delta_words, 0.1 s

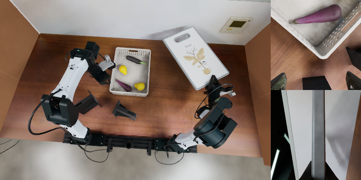R 435 745 339, 10 -3 99, -2 100 4, 10. L -172 764 340, 28 96 -2, 64 -20 -74, 70. Camera 945, 0 94 33, 100 0 0

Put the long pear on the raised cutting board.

R close 10 L right 73 down 23 away 21 tipnear 2 cw 23 tipright 6 open 1
